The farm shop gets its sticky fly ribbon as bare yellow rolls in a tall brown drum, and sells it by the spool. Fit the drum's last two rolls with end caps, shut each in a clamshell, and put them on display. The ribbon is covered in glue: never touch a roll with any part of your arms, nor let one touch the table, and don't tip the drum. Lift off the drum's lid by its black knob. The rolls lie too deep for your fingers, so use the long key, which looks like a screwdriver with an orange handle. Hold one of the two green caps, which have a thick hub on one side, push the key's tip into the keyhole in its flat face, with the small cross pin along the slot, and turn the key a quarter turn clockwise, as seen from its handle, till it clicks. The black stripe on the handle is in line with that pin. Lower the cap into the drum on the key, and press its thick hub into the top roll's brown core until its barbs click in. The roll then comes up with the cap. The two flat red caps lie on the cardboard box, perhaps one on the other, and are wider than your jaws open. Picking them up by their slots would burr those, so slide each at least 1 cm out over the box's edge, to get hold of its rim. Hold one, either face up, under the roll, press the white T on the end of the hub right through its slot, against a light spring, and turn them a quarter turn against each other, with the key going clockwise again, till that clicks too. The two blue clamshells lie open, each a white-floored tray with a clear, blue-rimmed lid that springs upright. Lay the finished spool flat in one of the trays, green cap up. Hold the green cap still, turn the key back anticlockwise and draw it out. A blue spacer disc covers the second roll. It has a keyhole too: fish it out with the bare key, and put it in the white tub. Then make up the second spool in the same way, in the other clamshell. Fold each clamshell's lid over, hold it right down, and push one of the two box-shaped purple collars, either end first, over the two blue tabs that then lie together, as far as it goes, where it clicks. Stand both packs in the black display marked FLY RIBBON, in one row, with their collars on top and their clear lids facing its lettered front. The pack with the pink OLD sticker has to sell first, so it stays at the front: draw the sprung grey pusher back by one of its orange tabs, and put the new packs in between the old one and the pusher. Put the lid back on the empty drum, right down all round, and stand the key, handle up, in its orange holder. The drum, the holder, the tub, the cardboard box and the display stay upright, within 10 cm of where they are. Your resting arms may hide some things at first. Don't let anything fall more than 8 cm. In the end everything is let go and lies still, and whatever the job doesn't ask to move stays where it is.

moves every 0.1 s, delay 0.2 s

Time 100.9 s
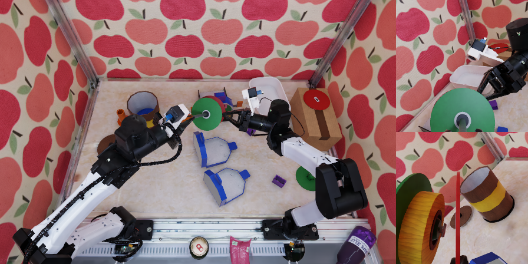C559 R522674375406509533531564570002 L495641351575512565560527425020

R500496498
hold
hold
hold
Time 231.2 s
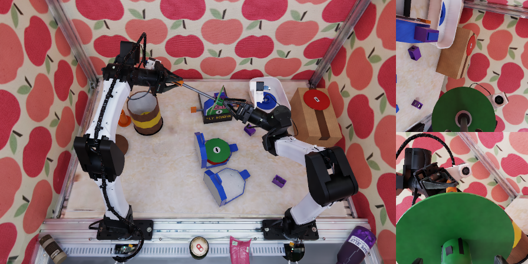C559 R525664382411483543521567571056 L485657398586543527536411528020

R558521508524522469484 L461493486518488527490
R559528515523525462484 L454492485522487532490
R560533520520526455490 L449493485523487537490
R562538521516525451500 L446495486522486539490
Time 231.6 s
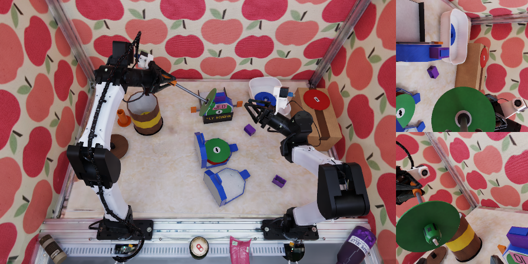C559 R547667383421490561549549572045 L477654397576550541552415508020

R562538521511521447500 L444497488521485541490
R563533522508518444500 L442498489520484542490
R563526523505513441500 L441499488519484542490
R563524521501510439500 L440496489518483542490
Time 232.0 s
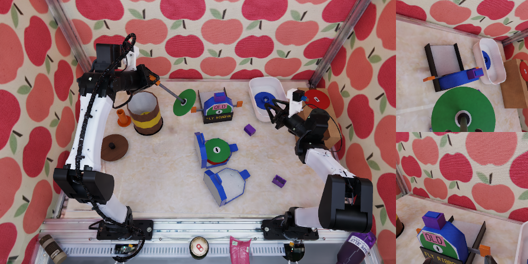C559 R570676390444510582583513555040 L463648393553558563580442485020

R563526521495505438500 L445494491515483537490
R564532521489502438500 L450492493513483532490
R565537520482497440500 L462494495509485522490
R564538518477493441500 L471497496506486513490
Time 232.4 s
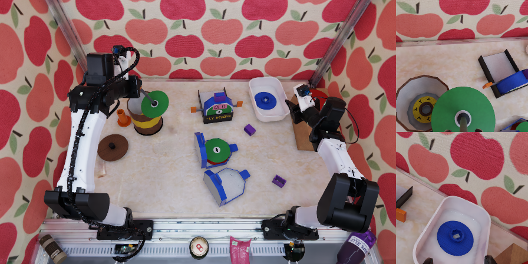C559 R593678397472532590585464539040 L449647388525560576597484481020

R563534518473487444500 L481498498504487504490
R561532517469484446500 L488499499502488498490
R554529516469482454500 L491498499502488495490
R547528514470481462500 L492498500501488494490
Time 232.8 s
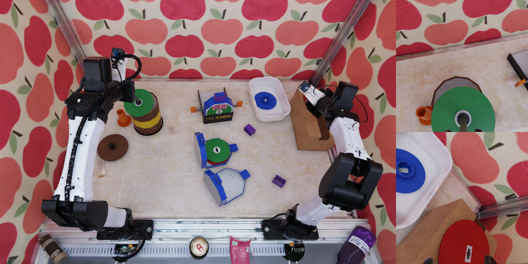C559 R616684405499558582557433548040 L443647387512558580598504482020

R531523512477483474500 L492498500501488494490
R519517512484486483500 L492498499501488493490
R504514507489488491500 L493498499501488493490
R496511507493489495500 L494498499501489493490
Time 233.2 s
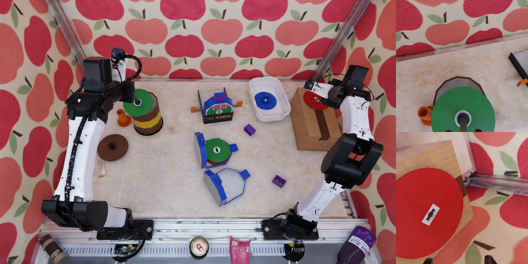C559 R633687411516572567528432567040 L443647387512558581598506482020

R493512506495491497500 L496498499501490493490
R492512506497491499500 L498498500501492493490
R492512507497492499500 L499499500500495494490
R492511508498492500500 L502500500500497495490
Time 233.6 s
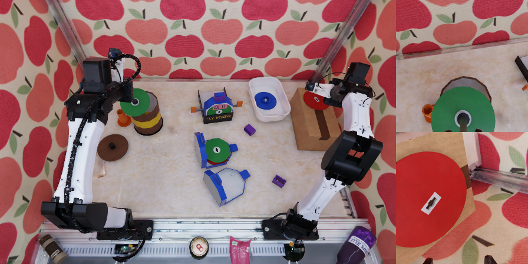C559 R635687411519575563523434572040 L440646387506557582599505489020

R492510508498493500500 L502501500500499497490
R492506506499494501500 L502501500
R493500504501496501500
R495496502
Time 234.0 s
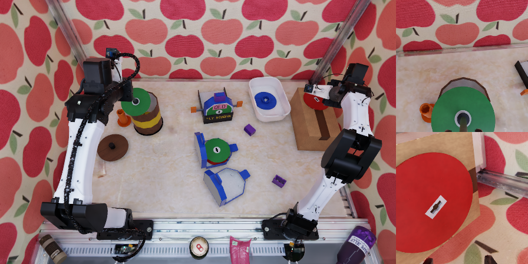C559 R635690412517577562519436574040 L440646387505556582600501493020

R497496502
R498496502
R499496501
R500497501
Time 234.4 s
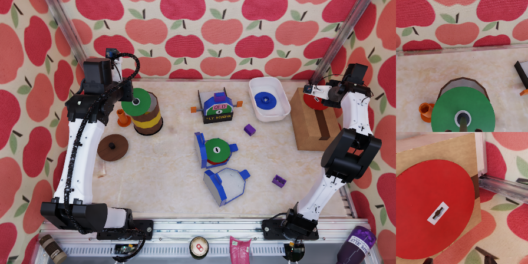C559 R634691412514577562518436575040 L440646387505556582600500493020

R500497501
R500497501
R500497501
R500497501
R500497501
R500497500
R500498500
hold
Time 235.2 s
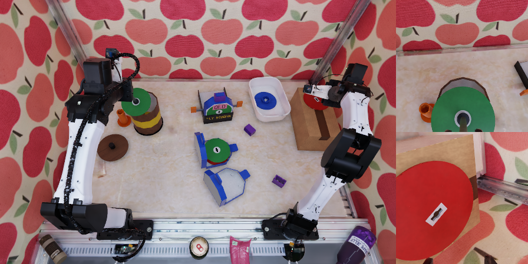C559 R634691412514577563517436575040 L440646387505556582600500493020

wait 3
R501501502 L501500504
R502502504501501499500 L501499508501500500490
R502510509 L502502518502501501490
R502518514 L503504527
R503528512 L504510537502501502490
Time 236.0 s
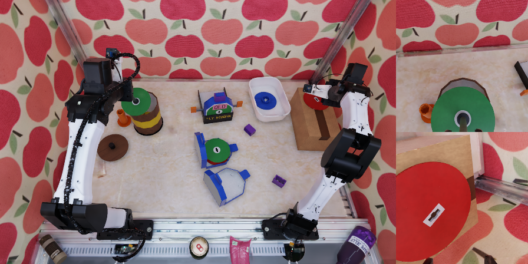C559 R634690413514576564518435574040 L440646387506556583600501493020

R504538510 L505514543
R504547505496501500500 L505516535503501501490
R504548502495501501500 L503517526503501501490
R503541501496501501500 L501517514503500500490
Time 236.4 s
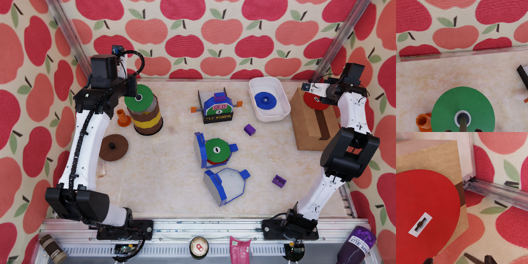C559 R634691417515573567517431571040 L442651396506556583600502491020

R503533501496500500500 L501521509
R503527496497500500500 L500521505
R502525490496500500500 L500517502
R501523481496500500500 L499507496502500500490
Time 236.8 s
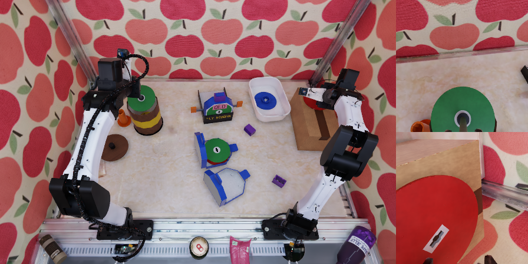C559 R634698417515573566517432571040 L442659400506556582600502491020

R502514475 L499498492
R501512469496499500500 L499494490503500500490
R501513465495499501500 L499496490
R503513465496500501500 L499504495
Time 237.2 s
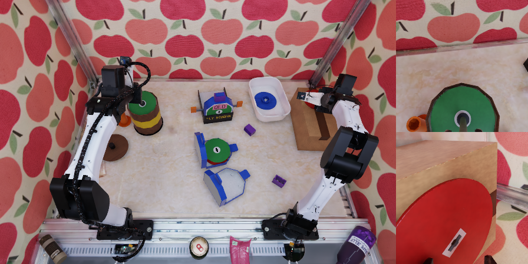C559 R632701413515573566516432571040 L442664399506557582600502491020

R503513464496500501500 L500512499498499500490
R502513465496499501500 L500520501495499500490
R502512466496499500500 L500526502492500500490
R501510466496499500500 L500530507486500500490
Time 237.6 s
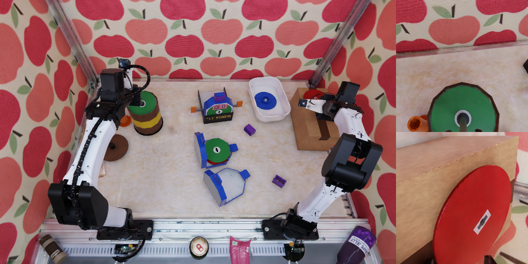C559 R632702404515574566517433572040 L442664397506555583600503491019

R501510466496499500500 L501534511480500501490
R501511466496499501500 L500533516477499501490
R501511466497499501500 L500527516477499501490
R500511466497499501500 L500519517480499501490
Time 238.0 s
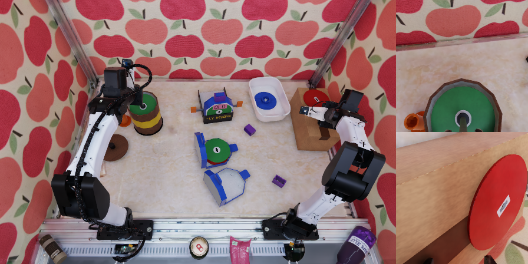C559 R632702395515574565517433573040 L442670401506562578600503490019

R499511467496499501500 L501516518483499501490
R500511471496499501500 L500522513488499501490
R500511474496499501500 L500525511494499500490
R500512475496499502500 L500530508
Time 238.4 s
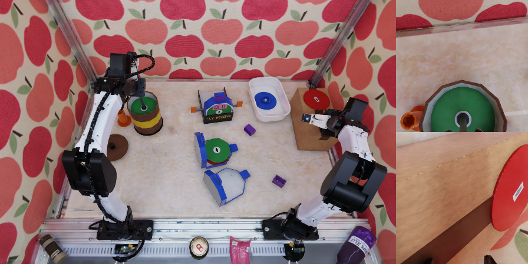C559 R632702386516574565517433572040 L443674408505573568599503490019

R499512475496499502500 L500535506
R499513479496499502500 L500536505
R498513482495499502500 L500533504
R498509486495499503500 L500525503499500499490
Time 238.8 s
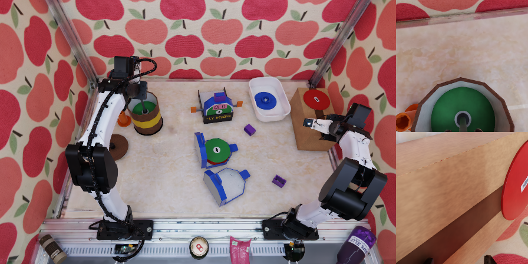C559 R632702381516574565517433572040 L443682409505576565599502490019

R498505487494499503500 L500519503
R498499487494500503500 L500516502
R498493489495500503500 L499517502
R500487492496500502500 L499516502
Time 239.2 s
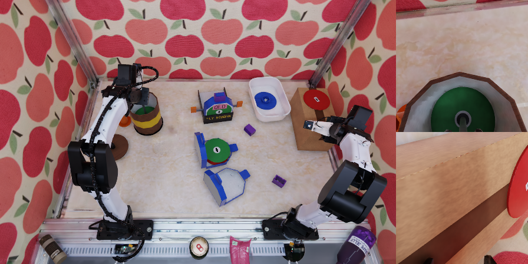C559 R631702379515575564517434573040 L443690409505576564599502490019

R501487493497500502500 L499512501
R501490493497500502500 L499510501
R500494492497500502500 L499512501
R500496493497500502500 L499512501498499500490
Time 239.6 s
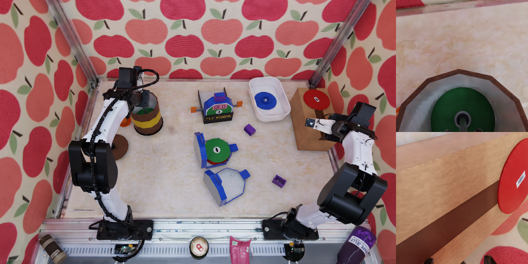C559 R631697378515575564517434574040 L443692409505576565599503490019

R501496494 L499513501
R503494496498500501500 L499514501497499500490
R503493497499500500500 L499516500496499500490
R503495497 L499516500496499500490
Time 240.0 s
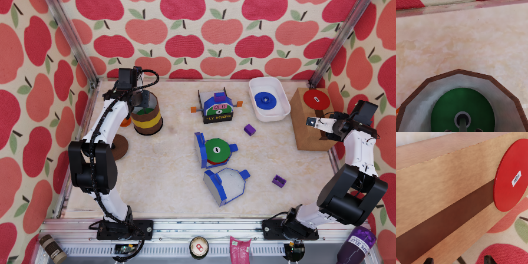C559 R631695378515576563517435574040 L443692409505576565599502490020

R502498496 L499516500496499500490
R502500495 L499516500496499500490
R502500495 L499516500496499500490
R502501495 L500516500496499500490
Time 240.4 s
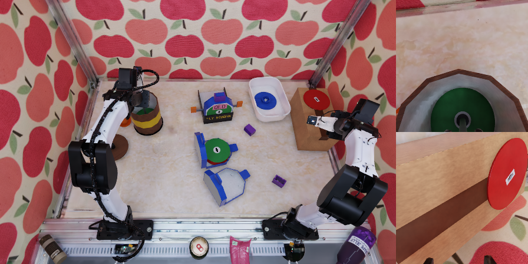C559 R631694378515575564517434573040 L443692409505576565599502490020

R502500496 L500515500497499500490
R502500497 L500515500497500500490
L499515500497500500490
L499515499496500500490
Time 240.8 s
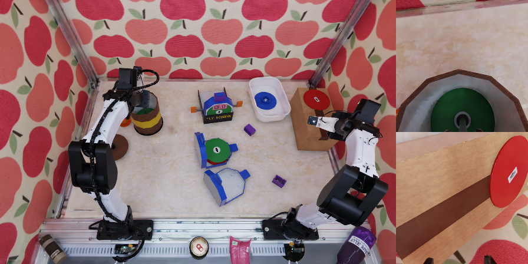C559 R632693377515576563518435574040 L443692409505575566599502490020

L499515498495499500490
L499515498495499500490
L499515498495499500490
L499515498495500500490
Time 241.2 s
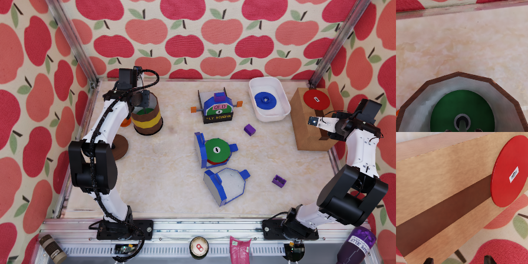C559 R632693377515577563517436575040 L443692410505575566599502490019

R500499505501504505531 L499513496494500500490
R499498509502509509531 L499512494494500500490
R499494523504518518518 L499505493493499500490
R497496534505524526500 L498498492492499500490
R496499547506530534500 L498488492492499500490
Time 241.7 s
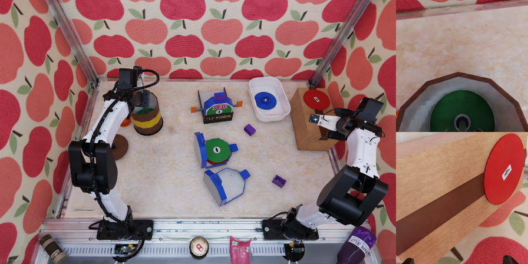C559 R632691378515575564523434572069 L443692410505575566599502490019

R494502554507534539500 L498479490493500500490
R494505557507536542500 L498469488495500500490
R495507558507537543500 L498461488496499500490
R495509558506537544500 L499459488496499500490
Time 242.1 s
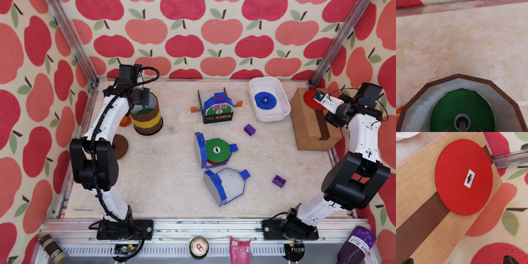C559 R633687393512573567557440556070 L443691410505577563599502490019

R495510558505537545500 L498459488496499500490
R495512559504535544500 L498461487496500500490
R495515558504534543500 L498462487497500500490
R496523550502527535500 L498461488
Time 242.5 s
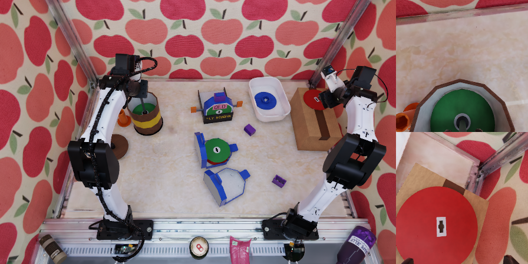C559 R634686412508571570590465525070 L443680410505578563599502490020

R497531543500521528500 L498460489499499500490
R497540530497513517500 L498458487501499500490
R497545523495507509500 L498458485504499499490
R495542515496503504500 L498454481507500499490
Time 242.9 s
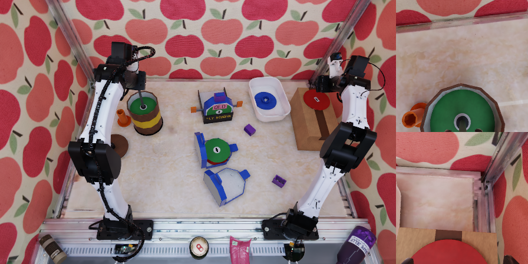C559 R635689427504570571600494500070 L443670411505577563599502490020

R496535514498501502500 L498449480510500499490
R497528511 L497439473514499499490
R498529510 L497426467519499498490
R497533507 L496426452522499498490
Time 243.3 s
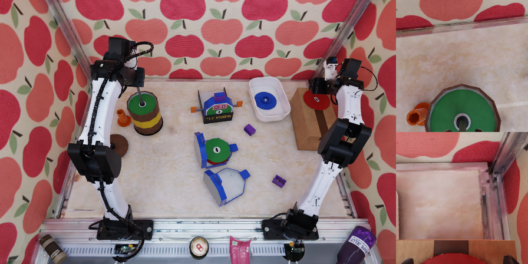C559 R635698430502573569600500497070 L443665410505576564599502490019

R497534506 L495437442522500498490
R496530506498501500500 L495453441519500498490
R496525506 L496461449517500498490
R496522506 L497467464515499499490
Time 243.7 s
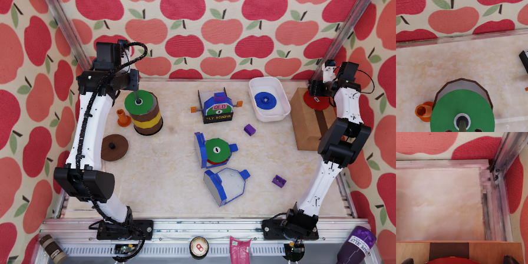C559 R635702431502573568600500497070 L442652396506567574599503490019

R496523505 L498472474512499499490
R496522505 L498475485510499499490
R496522505 L499477491508500499490
R496521505 L499477493508500499490
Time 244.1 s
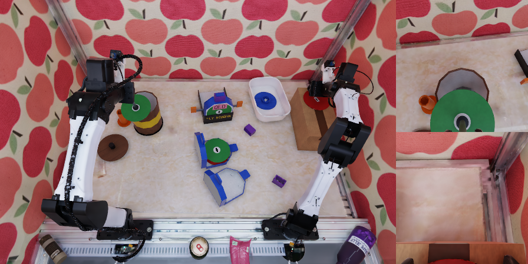C559 R635703431502573569600500497070 L441649385506562578599503490019

R496521505 L499476493508500499490
R497519504 L499476493508499499490
R499514502 L499476493508499499490
R501513498497501501500 L499478493507499499490
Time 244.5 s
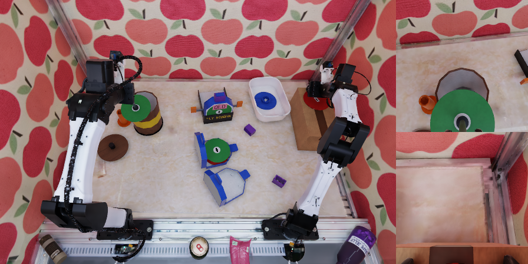C559 R634705432503572569600499497070 L441649385506561579599503490019

R500513497496500501500 L499482495506500499490
R500513496496500501500 L499489498503500499490
R500512496496500501500 L500494501
R500512496496500501500 L501497501
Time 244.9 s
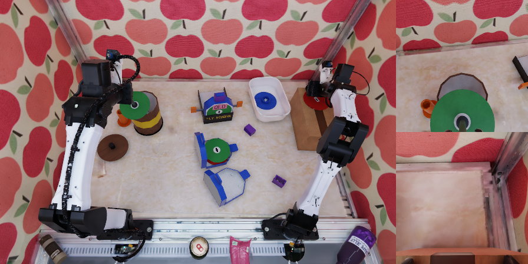C559 R634705433503571570600499496070 L441644383506557582600503491019

R500512496496500501500 L501498501
R500512496496500501500
R500512496496500501500 L500503502
R500512496496500501500 L500504502
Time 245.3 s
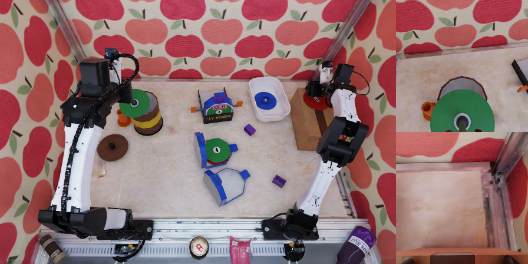C559 R634705433503571570600499496070 L441642383506555583600503491019

R500512496496500501500 L500505501
R500512496496500501500 L500504501
R500512496496500501500 L500503500
R500512496496500501500 L500503500
